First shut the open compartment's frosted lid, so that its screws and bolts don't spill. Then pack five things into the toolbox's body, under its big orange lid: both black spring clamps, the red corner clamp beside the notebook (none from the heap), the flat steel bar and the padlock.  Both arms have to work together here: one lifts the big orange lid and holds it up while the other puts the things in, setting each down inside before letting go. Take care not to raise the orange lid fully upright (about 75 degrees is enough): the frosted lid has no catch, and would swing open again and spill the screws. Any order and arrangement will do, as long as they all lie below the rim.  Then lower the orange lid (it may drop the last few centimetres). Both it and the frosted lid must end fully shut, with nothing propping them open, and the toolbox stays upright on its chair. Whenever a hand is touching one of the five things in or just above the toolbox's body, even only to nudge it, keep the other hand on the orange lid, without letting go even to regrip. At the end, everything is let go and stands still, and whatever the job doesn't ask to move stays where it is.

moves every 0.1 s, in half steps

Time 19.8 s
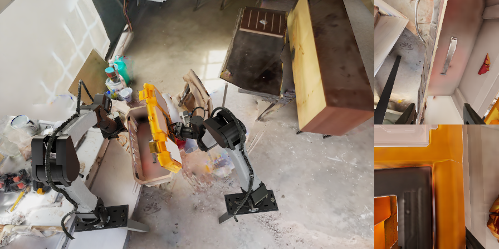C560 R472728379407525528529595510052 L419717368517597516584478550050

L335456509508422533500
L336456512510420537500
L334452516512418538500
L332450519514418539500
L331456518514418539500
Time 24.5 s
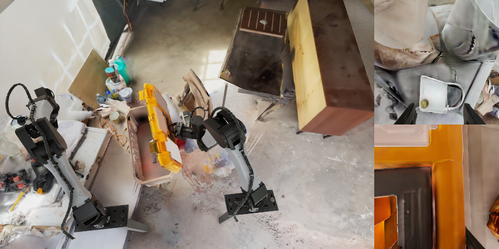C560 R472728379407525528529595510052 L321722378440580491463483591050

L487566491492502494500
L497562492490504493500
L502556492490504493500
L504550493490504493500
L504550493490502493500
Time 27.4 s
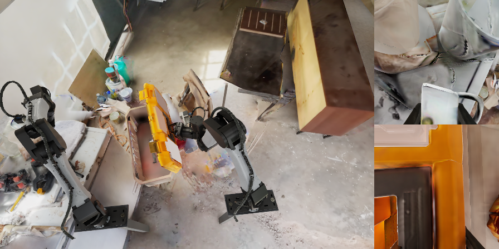C560 R472728379407525528529595510052 L323719377445583491469490595037

L644392536515572510500
L672414560520584510500
L679436568524590510500
L674450565525588508500
L668454558526586507500
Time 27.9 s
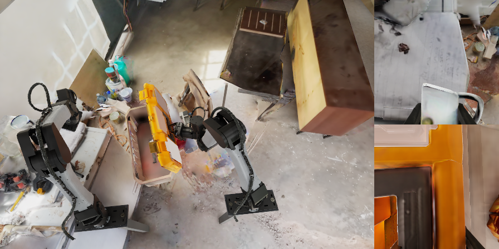C560 R472728379407525528529595510052 L361715379453586519520489597037

L667450559527584505500
L672446560529586506500
L676446560529586504500
L680450557530586502500
L680450557530586499500
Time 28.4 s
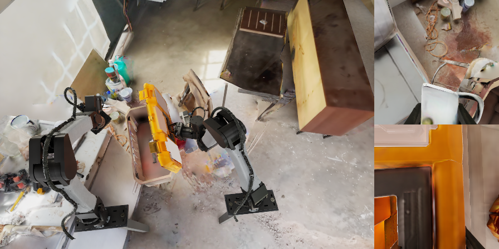C560 R472728379407525528529595510052 L397717384475586544568483572037

L682452558531582500500
L683452559532580499500
L666476561535566498500
L649502564533554497500
L613556561526532498500
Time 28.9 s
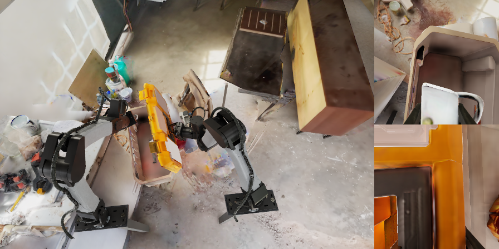C560 R472728379407525528529595510052 L430721390501582557591476534037

L588594552521516499500
L558610553516506504500
L541606560516502508500
L520588580518498514500
L509572599520498517500
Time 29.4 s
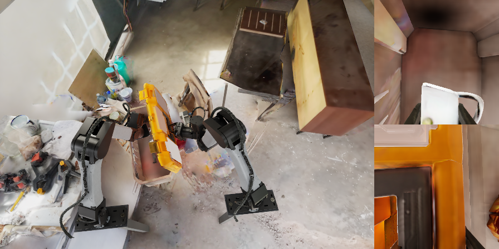C560 R472728379407525528529595510052 L438755391500587550594483529037

L508548607525498517500
L508536598523500516500
L507530578521500511500
L509528561520500508500
L507526544517500506500
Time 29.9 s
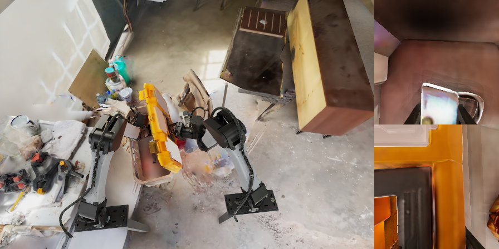C560 R472728379407525528529595510052 L438771400495586552595488528037

L506524537515500506500
L508504538516500504500
L507502526512500504500
L504504513507500504500
L504504509504500505500
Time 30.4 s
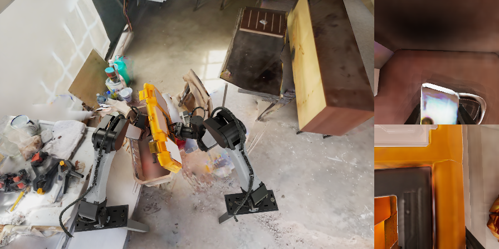C560 R472728379407525528529595510052 L439772403495583556595487528036

L504504509504500505500
L504504509
L503504506
L503504504
L504504502
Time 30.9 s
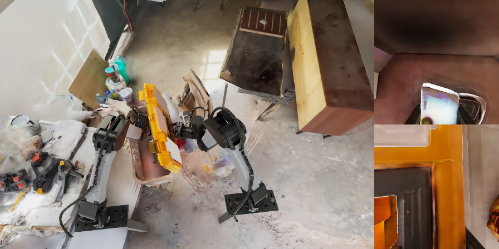C560 R472728379407525528529595510052 L439772405493582557595488528036

L502504501
L502504501
L503504499
L503504499
L503504499500500500518
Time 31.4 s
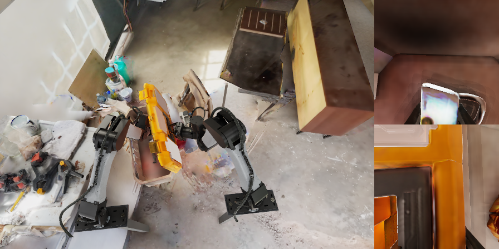C560 R472728379407525528529595510052 L439772405493581558595488528038

L503504499500500500518
L501504498498500499512
L497506494
L497504494
L498504495
L498482490
L498460486494500499500
L502420474494500495500
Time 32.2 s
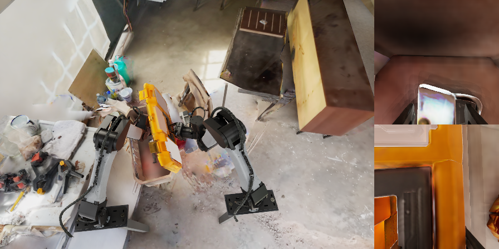C560 R472728379407525528529595510052 L439772404493582557596489527053

L506378467497500487500
L511332461506500480500
L518300469516500474500
L505292469515500476500
L489300465510500480500
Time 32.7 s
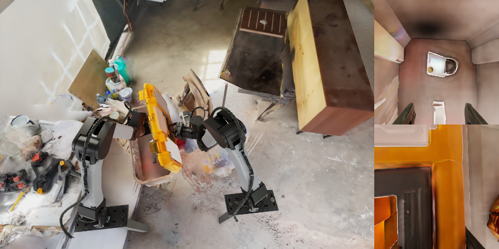C560 R472728379407525528529595510052 L440746392501584554595482526053

L462310465506502488500
L436316462504502493500
L400348450501502498518
L380376436499502502518
L364420419497502505509
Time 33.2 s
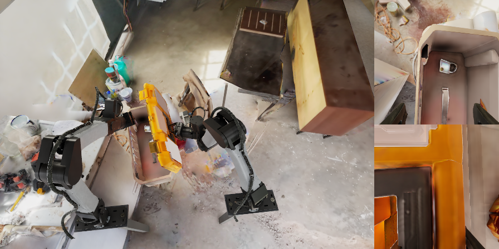C560 R472728379407525528529595510052 L422717386501583556593478530070

L359450407495504506500
L361464403495506506500
L363464407497508505500
L365458412499508506500
L366458415501510507500
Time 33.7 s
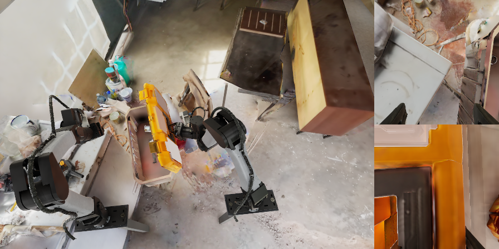C560 R472728379407525528529595510052 L388714366495588548591484539070

L368458416500510509500
L368460416502510510500
L366452424503510513500
L360444432506508514500
L356450435503508515500
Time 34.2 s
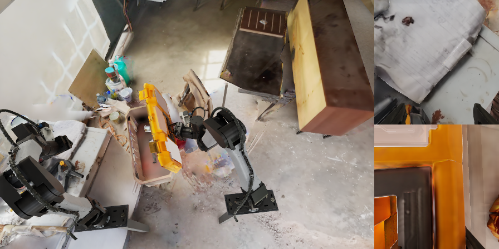C560 R472728379407525528529595510052 L357711348489590543588489545070

L357466433500506513500
L372480438499506511500
L384484445501504512500
L410486460503504511500
L427486471503502511500
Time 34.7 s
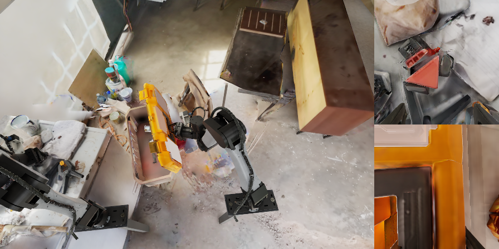C560 R472728379407525528529595510052 L331713333485592537586494550070

L457478491506504510500
L478472504507506508500
L488468510509506509500
L490466511509504509500
L490468511510504507500
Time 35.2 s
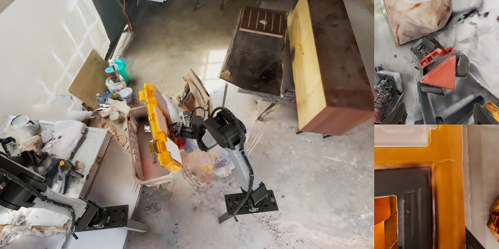C560 R472728379407525528529595510052 L328714332485592537587495549070

L490468511510504507500
L491470509510502507500
L493476505506500505500
L495480504503500506500
L496480503503500506500
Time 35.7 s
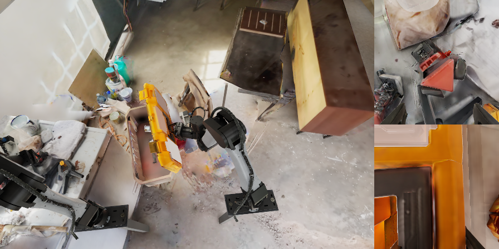C560 R472728379407525528529595510052 L328712333484591539587494548070

L496482503503500506500
L496490503
hold
L500504500
L500506500
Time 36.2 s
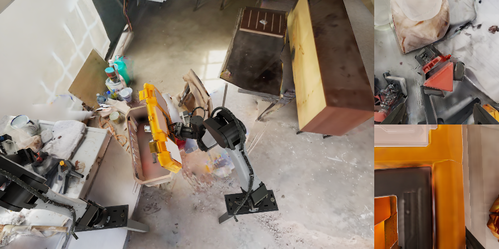C560 R472728379407525528529595510052 L327710333482589541588496548070

L501506498
L501506498
L503506499
L503506499
L504506497
L504506497
L503506499
L503506499
L504506497
L503506499
L503506499
hold
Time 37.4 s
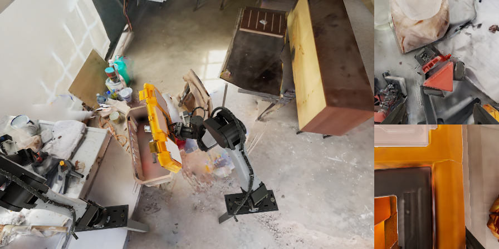C560 R472728379407525528529595510052 L327710333482589541588496548070

hold
L493516505499498502500
L485532512501496503500
L484548519
L483562520
L485564524
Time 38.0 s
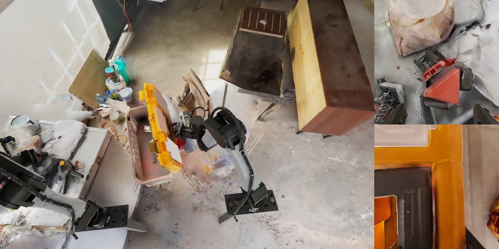C560 R472728379407525528529595510052 L325717335481589541587495549070

L484560528
L486552522497498501500
L491546518496498498500
L494532511
L495518504
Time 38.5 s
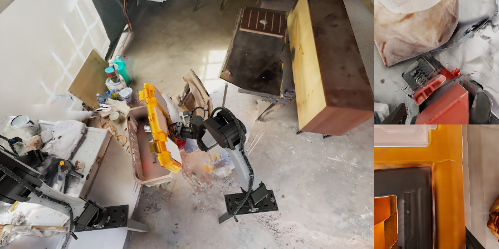C560 R472728379407525528529595510052 L325725338483590541587494549070

L495508504
L496506503
L496506503497498501494
L497508501497498501494
L497506501497500501488
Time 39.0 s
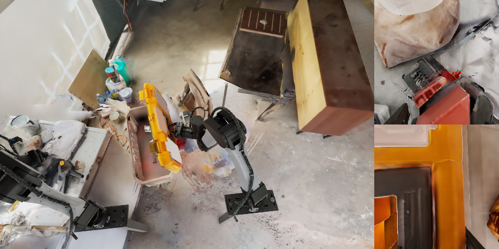C560 R472728379407525528529595510052 L324725339482590541587495549063

L497506501497500501488
L498504499498500499488
L499500502500500500488
L499498502500500500488
L499498502500500500488
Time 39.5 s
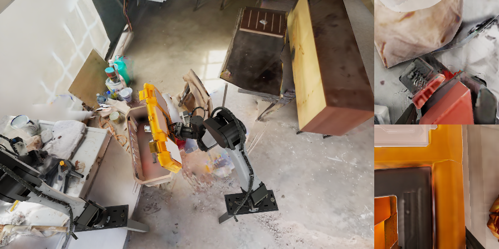C560 R472728379407525528529595510052 L324726338482590540587496549049

L499498502500500500494
L499498502500500500488
L499498502500500500494
L500500500500500500494
L500500500500500500494
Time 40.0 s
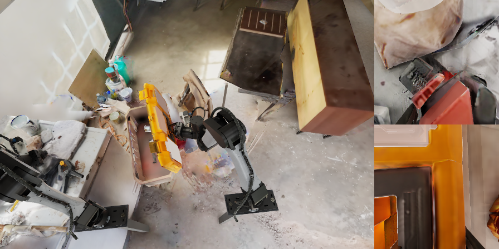C560 R472728379407525528529595510052 L324726339482590540587496549048

L500500500500500500504
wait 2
L510480494498500495500
L519462490497500489500
L525416490496500491500
L527372491497502494500
L573374497497508496500
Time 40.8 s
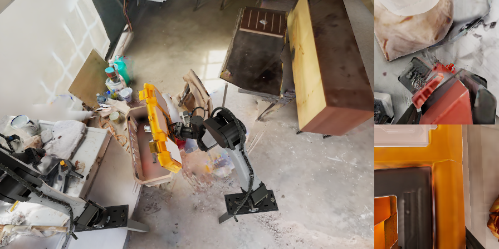C560 R472728379407525528529595510052 L326718338486592537587493549048

L620392499496512495500
L668446492491516486500
L690492486486516479500
L690516477482514475500
L685514478482512477500
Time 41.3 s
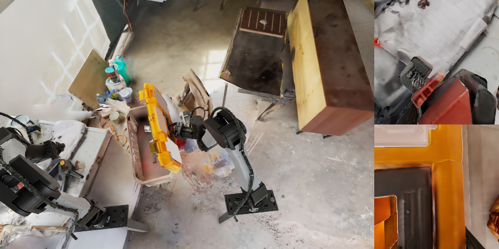C560 R472728379407525528529595510052 L358709340499594533592488537047

L678506482486512479500
L676502481487510482500
L675504480488508480500
L674508482486506479500
L671510483486506479500
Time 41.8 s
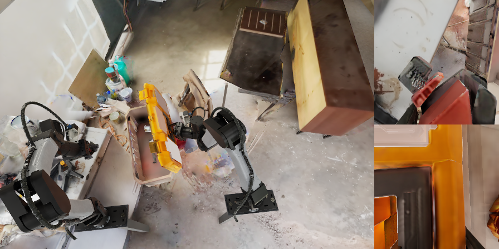C560 R472728379407525528529595510052 L395710341514596524595480524047

L673510483486506479500
L672510485487506477500
L672508490489506478500
L668516501494504477500
L665528511496506478500
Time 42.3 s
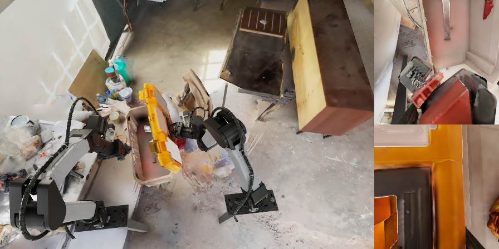C560 R472728379407525528529595510052 L431712340527595513595472511047

L640568521498502481500
L618596529501498485500
L582622529504494493500
L562632532507492499500
L543632531506492514500
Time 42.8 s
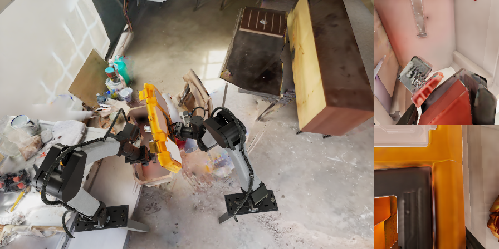C560 R472728379407525528529595510052 L452736340530595505595470510047

L531630532506492528500
L522610532509494531500
L519590537510496528500
L512570538513496518500
L507562531511498513500
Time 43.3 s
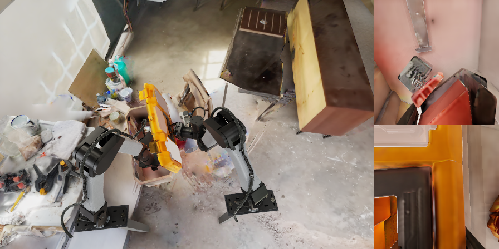C560 R472728379407525528529595509052 L458758342514599503598485510047

L495558513507498508500
L492554503502498505500
L492532503
L493514505
L490508506
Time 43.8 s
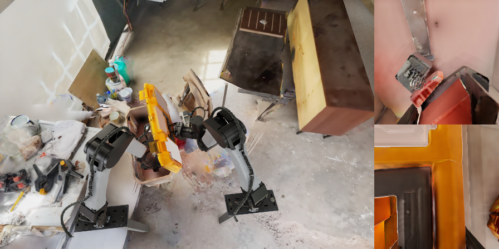C560 R472728379407525528529595509052 L458766343513599504599487510047

L491506504503498504504
L488504501
L489502499
L488502498
L491502495
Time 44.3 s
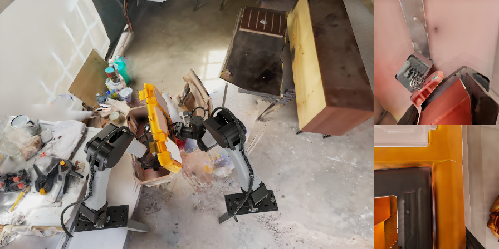C560 R472728379407525528529595509052 L458766343512599505599487510046

L493502496
L496502495
L497502494
L497502494
L497502494
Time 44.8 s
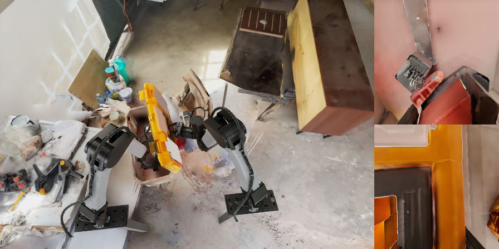C560 R472728379407525528529595509052 L457766343511599505599488510046

hold
hold
hold
L499500497500502500518
L499500497500500500518
L500500500500500500512
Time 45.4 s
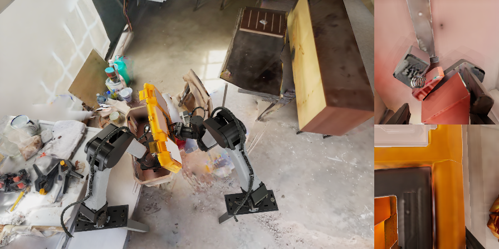C560 R472728379407525528529595509052 L457767342511599505599489510063

L503498504
L504498505
L503498504
L502474496498502499500
L499450488494502499500
L498408481493504487500
L499370479496506473500
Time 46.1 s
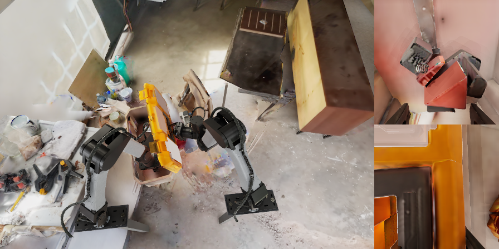C560 R472728379407525528529595509052 L456760341512599503599487510063

L483346468496506464500
L468340454492506460500
L449340442488506471500
L439340435486508484500
L418354437487502495500
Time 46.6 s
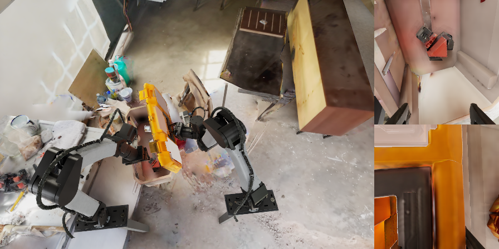C560 R472728379407525528529595509052 L446728338529596507595471512063

L398364445486496502500
L368400454487484507529
L352432455487478511529
L339460450484474514516
L335468453485472517500
